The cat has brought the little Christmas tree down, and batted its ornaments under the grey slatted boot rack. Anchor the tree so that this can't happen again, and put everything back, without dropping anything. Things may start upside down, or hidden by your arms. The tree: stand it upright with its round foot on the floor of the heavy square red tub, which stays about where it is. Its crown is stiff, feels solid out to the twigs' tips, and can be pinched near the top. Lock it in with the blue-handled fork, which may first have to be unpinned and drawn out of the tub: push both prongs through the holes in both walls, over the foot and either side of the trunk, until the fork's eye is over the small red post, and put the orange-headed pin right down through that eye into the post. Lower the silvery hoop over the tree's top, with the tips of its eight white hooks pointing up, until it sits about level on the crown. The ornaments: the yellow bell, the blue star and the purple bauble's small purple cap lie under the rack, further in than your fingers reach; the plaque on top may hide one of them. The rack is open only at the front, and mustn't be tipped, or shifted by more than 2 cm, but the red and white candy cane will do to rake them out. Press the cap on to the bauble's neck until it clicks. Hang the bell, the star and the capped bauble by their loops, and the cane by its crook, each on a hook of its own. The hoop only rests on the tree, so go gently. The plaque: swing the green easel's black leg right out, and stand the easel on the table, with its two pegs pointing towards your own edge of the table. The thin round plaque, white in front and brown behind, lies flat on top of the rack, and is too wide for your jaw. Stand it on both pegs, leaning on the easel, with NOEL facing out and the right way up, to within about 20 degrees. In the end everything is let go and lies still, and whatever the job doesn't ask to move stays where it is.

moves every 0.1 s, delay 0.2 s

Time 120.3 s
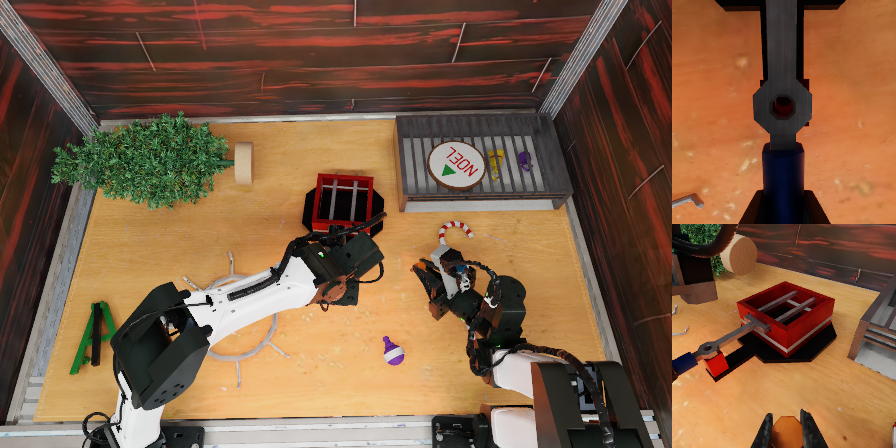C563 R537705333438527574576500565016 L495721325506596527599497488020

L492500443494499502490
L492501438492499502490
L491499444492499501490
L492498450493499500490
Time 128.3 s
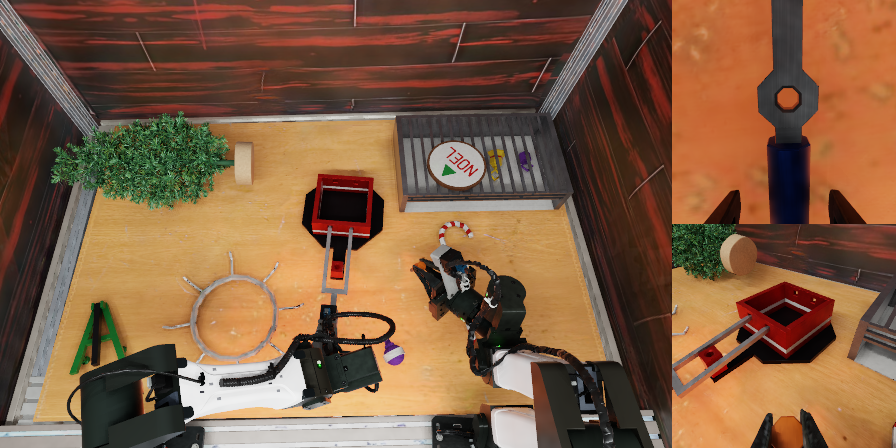C563 R537705333438527574576500565016 L490730291505593535599499488049

L504495505503499498500
L505495505503499498500
L505495505503500498500
L505489504503500497500
L505483501503500497500
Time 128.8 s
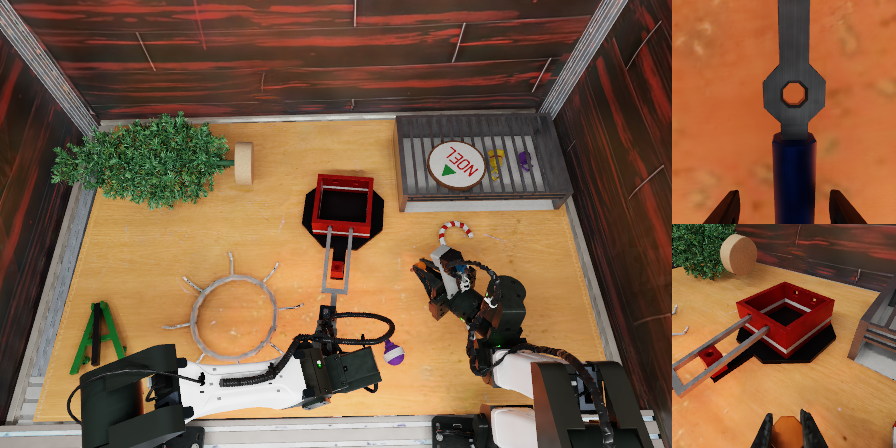C563 R537705333438527574576500565016 L490730291505594535599499488049

L504470496504500497500
L505458491504499497500
L499449495505500496500
L492445502507500496500
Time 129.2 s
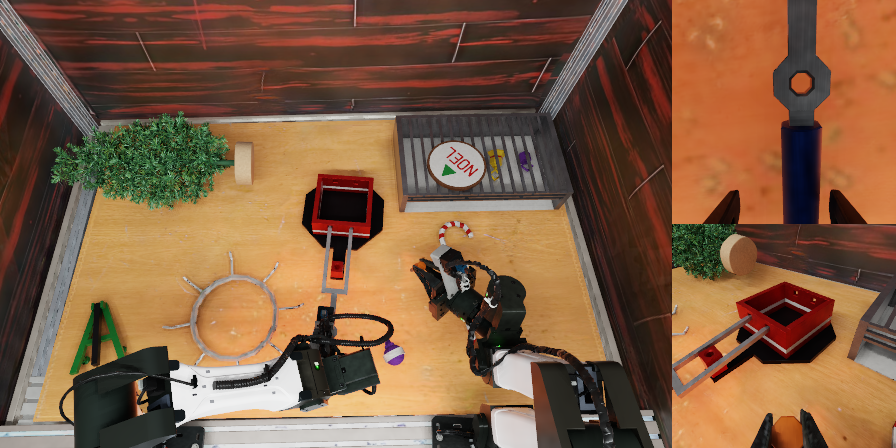C563 R537705333438527574576500565016 L489727289504594534599500487049

L471445515509502497500
L457446524512504498500
R491498500498500498490 L446448533514506500500
R482496501495500496490 L442450536516507502500
